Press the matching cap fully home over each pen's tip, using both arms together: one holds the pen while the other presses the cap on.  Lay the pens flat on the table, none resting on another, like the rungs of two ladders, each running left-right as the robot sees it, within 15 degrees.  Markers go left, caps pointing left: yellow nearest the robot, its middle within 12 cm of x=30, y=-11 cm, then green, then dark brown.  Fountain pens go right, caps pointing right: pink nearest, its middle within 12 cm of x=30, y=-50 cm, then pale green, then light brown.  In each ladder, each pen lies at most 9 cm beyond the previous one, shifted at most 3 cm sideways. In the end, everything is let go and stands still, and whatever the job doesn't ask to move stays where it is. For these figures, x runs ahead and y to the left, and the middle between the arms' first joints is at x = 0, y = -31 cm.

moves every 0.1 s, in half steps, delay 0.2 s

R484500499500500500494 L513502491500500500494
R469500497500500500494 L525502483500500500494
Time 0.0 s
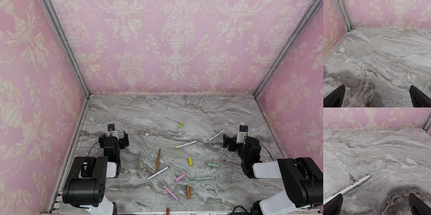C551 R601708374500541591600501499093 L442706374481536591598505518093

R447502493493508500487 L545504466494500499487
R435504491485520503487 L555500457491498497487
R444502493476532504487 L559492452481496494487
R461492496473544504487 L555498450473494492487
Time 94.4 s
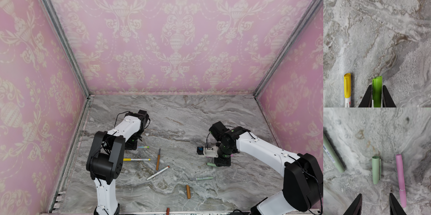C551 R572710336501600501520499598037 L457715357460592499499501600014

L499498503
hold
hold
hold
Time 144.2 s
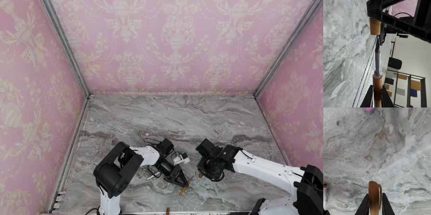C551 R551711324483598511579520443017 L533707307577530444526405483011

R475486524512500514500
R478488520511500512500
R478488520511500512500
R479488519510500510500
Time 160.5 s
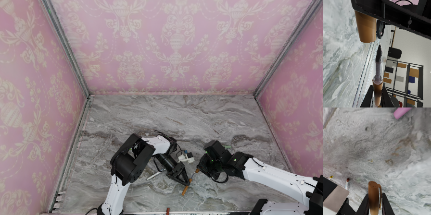C551 R549709329464590525573544448017 L534706308567529432523404482011

R493490507 L498506497
R493490507 L498506497
R492490506 L498506497
R492490506 L498506497
R492492506 L498506497
R491494501 L499504498
R508514487491500494500 L501494502
R515524483489500491500 L502490503504498495500
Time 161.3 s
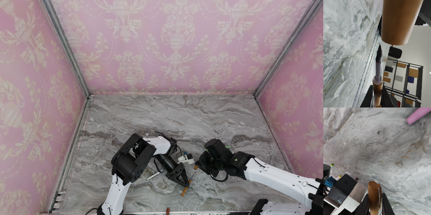C551 R546706332459586531570551450017 L533708307566530431527405484011

R515524483489500491500 L502490503504498495500
R516524484490500490500 L503490505504498495500
R516522484490500490500 L505486507504498492500
R514520488492500491500 L503486505503500493500
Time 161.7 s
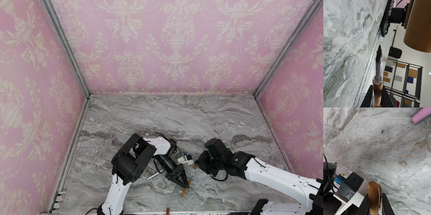C551 R546705332458585531570552450017 L533709307565530431528405484011

R510514490495500493500 L503486505504500495500
R507508495 L502486503
R504504499 L502486503
L502490503
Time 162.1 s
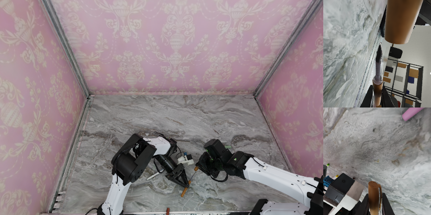C551 R547707330461588527571548448017 L533709307566531431527405483011

L502496503
hold
hold
hold
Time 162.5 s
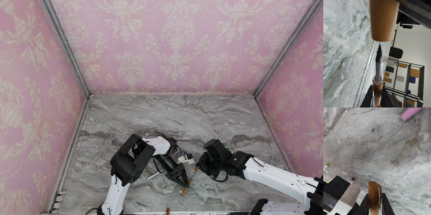C551 R547707330461588527571547448017 L533708307566531431525405482011

hold
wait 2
R501502497
R499502496
R497500495
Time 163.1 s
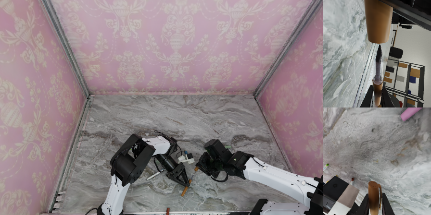C551 R547708330462588527571547448017 L534707307566531431525405482011

R493498493
R492498491
R489498488
R489498484
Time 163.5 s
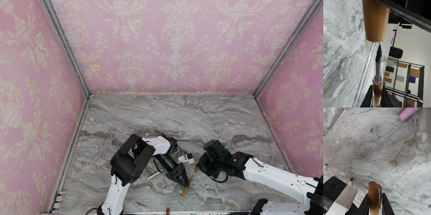C551 R547708330463588528572547449017 L533707307566531431525405482011

R485498481
R484498477496498505500
R480496475495498506500 L502502503
R484496477495498506500 L502500503
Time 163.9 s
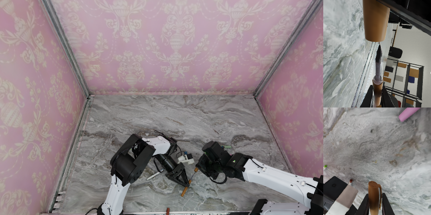C551 R547708329465589530572546449017 L533707307566530431526405483011

R489496484496500505500
R492496489496502505500
R495496493498502504500
R498496497498504504500
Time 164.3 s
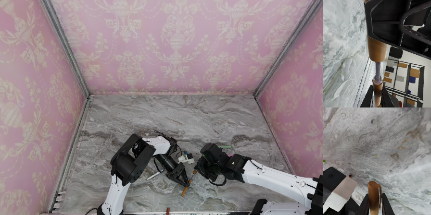C551 R545708327463589528573546450017 L534708307566531431525405482011

R498496497498504504500
R498496497498504504500
R498496497
R498496497
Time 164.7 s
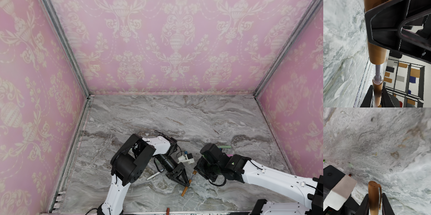C551 R545708326463589527573546450017 L534708307566531431525405482011

R499496498
hold
hold
hold
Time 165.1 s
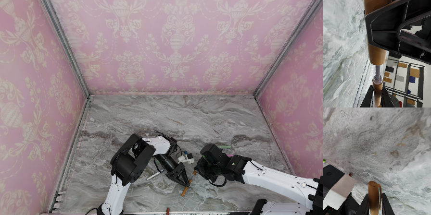C551 R545708326462589527572546449017 L534707307566530431525405482011

hold
hold
hold
R496498498
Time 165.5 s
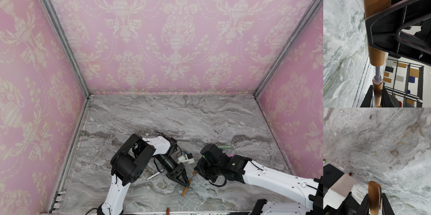C551 R545708326462589527572546448017 L534707307566530431525405483011

R493498493
R489498488
R485498486
R486498487 L501502502
R488498489 L502502503
R488498489 L506502508
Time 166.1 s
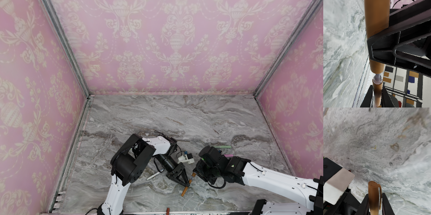C551 R543708323462589526572546448017 L534707307566530431525405483011

R490498492 L509502513
R481500479493496507500 L521502530505488497500
R469502463485490513500 L532504546507478493500
R457500445476482519500 L544504560510468490500
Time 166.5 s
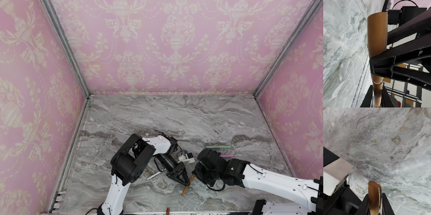C551 R542708321462589526572546449017 L534707308566530431526405483011

R438494428468476527500 L552498578514460488500
R436490432469476529500 L548494579515466487500
R436488435471476528500 L540494579520474486500
R432484437473474528500 L536494580527480486500
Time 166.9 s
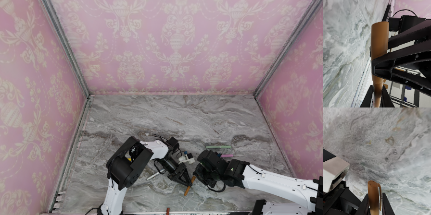C551 R543710320464590525572544446017 L537708308572529437529405490011

R428480435473472531500 L531494576531484486500
R440480452481476525500 L514496556532498487500
R450480467488480521500 L502498538534508489500
R458480478494484516500 L494498526529514489500
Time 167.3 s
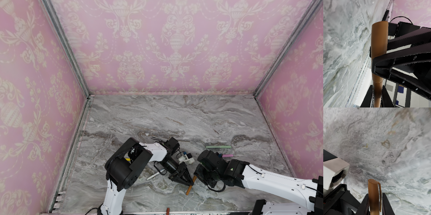C551 R544710321466590526571543445017 L538708308575525438530405498011

R461482476493482515500 L494500523528514488500
R468484486498484511500 L492502513524514486500
R474486491502484506500 L488504504521516488500
R482490495502486503500 L488506496516516489500
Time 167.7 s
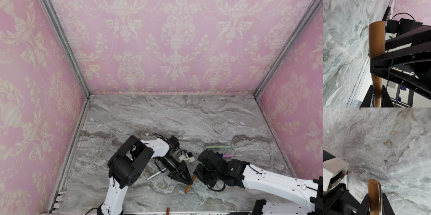C551 R544709322464589527569545443017 L537707309571528435531405493011

R487492499504488499500 L486506490511516492500
R491492504506490498500 L485506486510516493500
R495494511509492496500 L485506481507514495500
R499496513510492493500 L484508480506516498500
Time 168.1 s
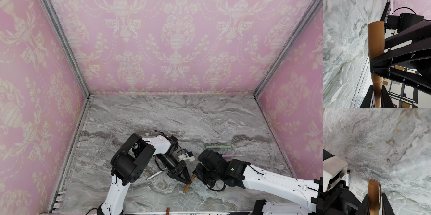C551 R543708322463589528569546444017 L536707310568529433527405487011

R504498517511494492500 L483508475503516501500
R505498518511494492500 L486508476501514502500
R506498515510492490500 L486508476499512503500
R503498515510492490500 L486506476501510504500
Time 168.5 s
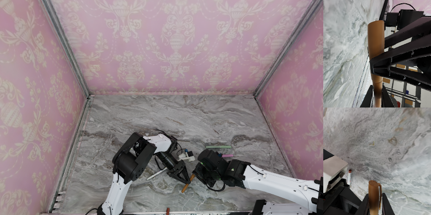C551 R542708322462588528568547444017 L535707310567528431524404484011

R504500517510492490500 L487508475499510506500
R506500515510492490500 L488508476499508506500
R506500515510492490500 L488508476499508506500
R506500515510492490500 L488508476497508507500
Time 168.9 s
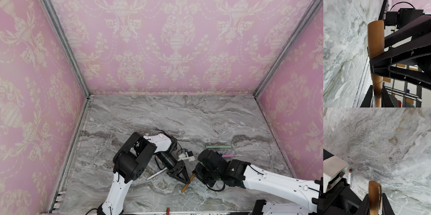C551 R542708321462588528568547444017 L534706310567528431523404483011

R505502514510494490500 L488508476496508508500
R507502514509498492500 L490508478497506509500
R510504515507502493500 L492508481497506509500
R510504515507504495500 L493508483494504509500
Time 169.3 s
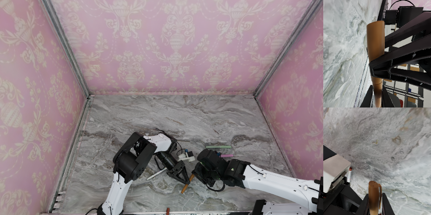C551 R541707321462588528571547448017 L534706309566528430522404481011

R510504515507504495500 L493508483494504509500
R511504516507504495500 L493506483494504509500
R511504516507506495500 L494506485496504508500
R511504516507506495500 L493506486496504508500
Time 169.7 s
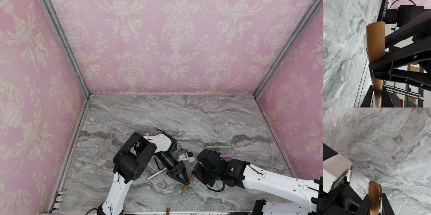C551 R541707321461588527572547449017 L534706309565529430522404481011

R514504517507506495500 L493506486496504508500
R513504518507506495500 L493506486496502508500
R514504517507506495500 L494506487496502508500
R514504517505508494500 L495506486496502508500
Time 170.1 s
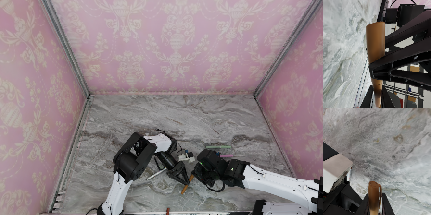C551 R541707321461588527572547450017 L534706309565529430522404481011

R514504517507508495500 L495506486496502508500
R514504517507508495500 L494506487496502508500
R514504517507508495500 L494506487496502508500
R514504517507508495500 L494506487496502508500
R514504517507508495500 L494506487496502508500
R495504493495500503500 L512506511499488506500
R477504467484492511500 L531506537503472501500
R470502457479490515500 L536504548504468499500
R461496454478490520500 L542498564508466497500
R473492475487498516500 L529494555507480495528
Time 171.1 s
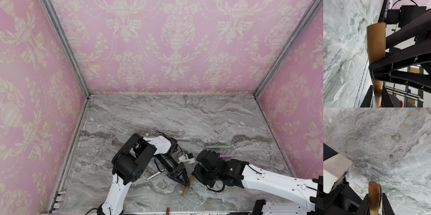C551 R541709320462589524574545450017 L534708307567529432524404482011

R482490491495502513500 L514492541505492494528
R483488497496504512500 L500486539505498494520
R489490498497504509500 L490488538504500495500
R494486502500506507500 L474490543501500497500
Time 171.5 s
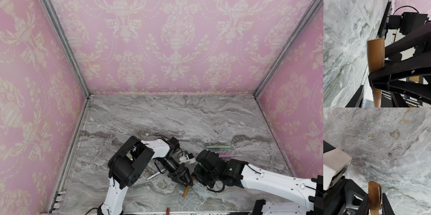C551 R541709319462590523575544450017 L536708308569531434527405483038

R497484502502506506500 L461486549501500497500
R506478508500506507500 L458486544501498497494
R512474511498504508500 L458488534502496496494
R528476527496508508500 L460496509510488508500
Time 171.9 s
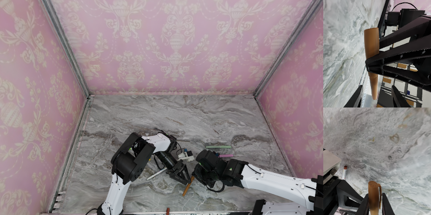C551 R542709320463590525574544450017 L533706311566530432526405483039

R537480535492510506500 L464506491517482517500
R543486541487516502500 L468506486528476527500
R541490538483520500500 L487502506538472527500
R538498534479524498500 L500508517541468530500
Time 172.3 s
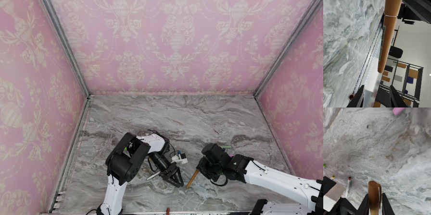C551 R549707328467589530571545445017 L524706306564535432533407483034

R540506533478528496500 L504516519538464534500
R543508534476532497500 L502518520535462537500
R545506537476534497500 L504512524535460537500
R546506539476536497500 L505508525534458535500
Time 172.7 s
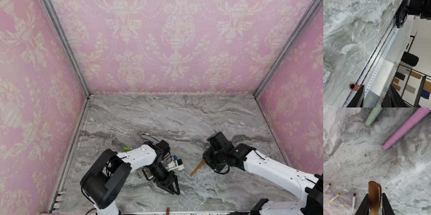C551 R557706338476592530564538434017 L520706298559557443549418470034

R546506539476538497500 L506508523534456535500
R545506537476538497500 L505506521534454535500
R547506536474540498500 L505504521534454535500
R547506536474540498500 L505504521536452534500
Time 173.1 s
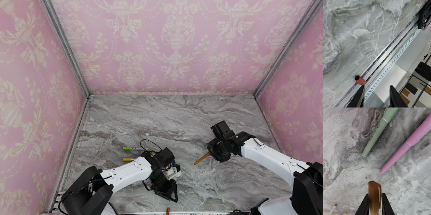C551 R566707348486595526553530421017 L516708293548576457568437464034

R548508535474542498500 L502502520533452533500
R547510533473542499500 L501502516531450534500
R546510531471542501500 L501498516530450533500
R546510531472542502500 L507492514532450532500
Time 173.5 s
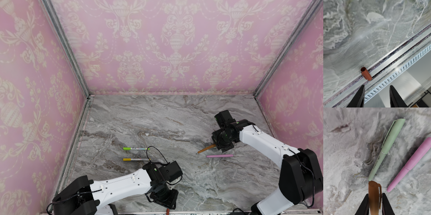C551 R575707359494598521538522410017 L513710287531591472583460461034

R547508529472542502500 L513486515532450529500
R543510524472542502500 L515490511530452526500
R536512517473538504500 L513494508526452523500
R525514505475532505500 L515494511522456514500
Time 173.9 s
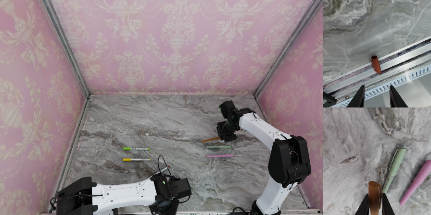C551 R584708369500599514521514403017 L509711282510599486592486464034

R518516495477524506500 L521494512518460505500
R510516490480520506500 L525494515514466495500
R506516491483516507500 L529494514510470490500
R502516489486516507500 L534494513510472486500
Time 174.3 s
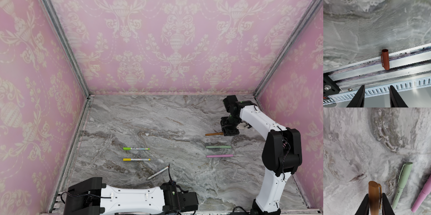C551 R591709376502600508509508401017 L505711279495600495596503471034

R499514488486514507500 L536494514510474486500
R495516486487512506500 L539494514509476484500
R490520485489512508500 L539494517506478484500
R487524482489510508500 L541494520506478484500
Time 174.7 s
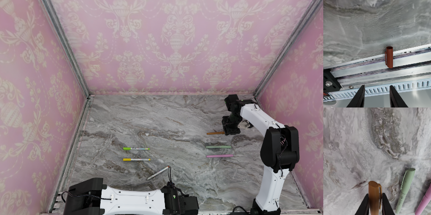C551 R593711378503600506506505400017 L504711278493600497596506473034

R487522482490510507500 L541494520506478484500
R488520479489510508500 L541494520506478484500
R489516481490510507500 L541496518506482484500
R488516479490510507500 L535496515504486485500
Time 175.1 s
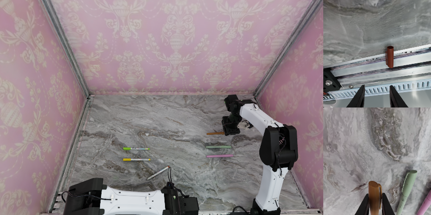C551 R594712378503600504506504400017 L504711278493600498597506475034

R488516479490510507500 L524498510502490489500
R488514479490510507500 L513500505501494494500
R489514481490508507500 L508500502
R489512484493506507500 L503500501
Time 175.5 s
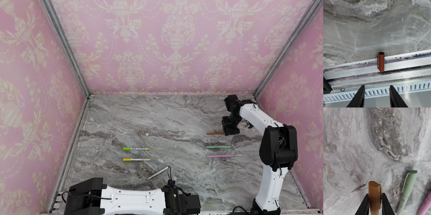C551 R594713378503600504504504400017 L508711280499600499598501482034

R489506488495504506500
R493502493
R496498498
R499498498
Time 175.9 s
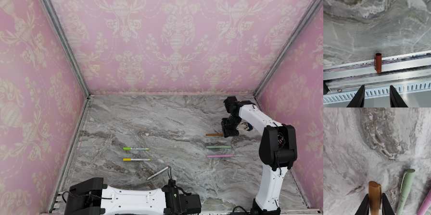C551 R593715376500600501501501400017 L510711280500600500599500483034

hold
hold
hold
hold
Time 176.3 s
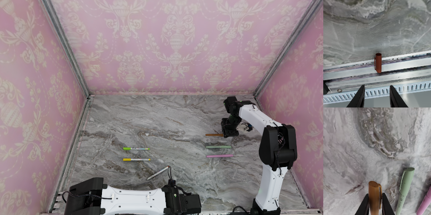C551 R592715375499600500500500400017 L510711280500600500599500483034

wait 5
R499510503 L501514504
R499522503 L502528510500498500500
R501534502 L505548514500496500500
R501544502 L505562514
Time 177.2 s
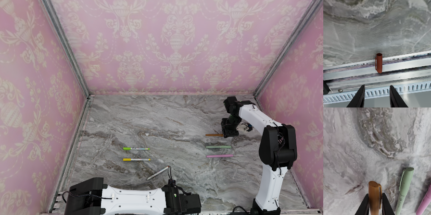C551 R592715375499600500500500400017 L509711281500600500598500483034

R500544500 L504562509
R501536502 L507556507
R499524503 L509544503500500493500
R501514504 L508536502501500494500
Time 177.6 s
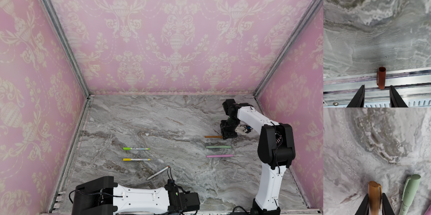C551 R592720375500600499500499400017 L509719283498600499599502484034

R501510502 L507526500
R502510499 L504520499
R501510497500498500516 L499516498
R502510496500498500516 L496516498
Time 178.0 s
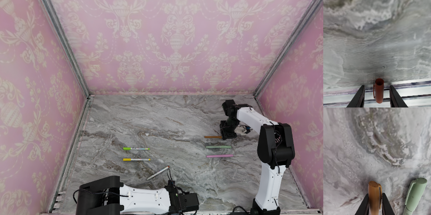C551 R592721376500600500500500400017 L510723283499600499599501484034

R501490497500500500509 L496516498
R502472499 L497516499
R500442500 L497514499500500500494
R497416499 L497514499500500500494
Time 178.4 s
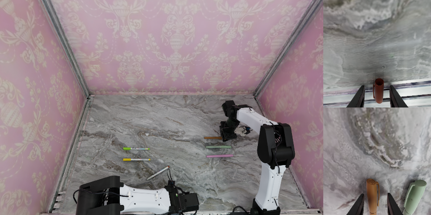C551 R592722375500600500501500400031 L510723283499600499599500484034

R475412488503492501500 L497512499502500499487
R455416473503484501500 L500510500502500499487
R437432458503470501500 L498506501502500499487
R423442456504460499500 L494502502501498502490
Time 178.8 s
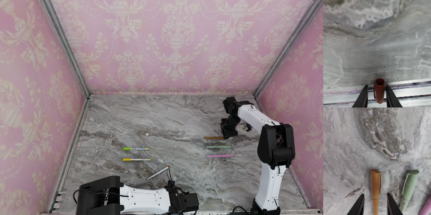C551 R591716376500600499502499400031 L510723283500600499599500484022

R429456457504452499500 L493488500501500502492
R436468457502450499500 L493472500501500502492
R441472461503448501500 L496446501500500500495
R442474462504448499500 L497420499502500499495
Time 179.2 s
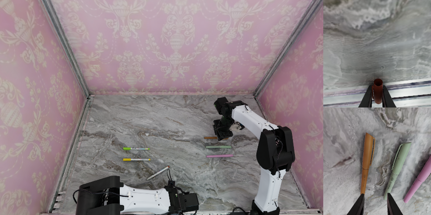C551 R580711370500600499522499402031 L510723283500600499599500484013

R439472462506446501500 L488410511500502490504
R437470466507446503500 L469414519498506487500
R437470468508446502500 L443438530495512479500
R438472470508446502500 L431458531493520473500
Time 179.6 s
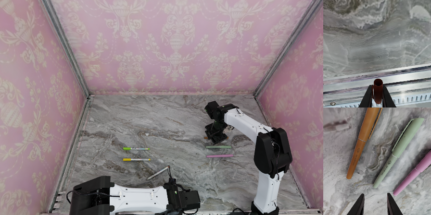C551 R570712364500600497547497412031 L511715284503600500599497484013

R438474470507444503500 L425478528489526466500
R438474470508444504500 L431486523487532463500
R438474470508446504500 L443488523485538457500
R438474470508446504500 L449490518485544454500
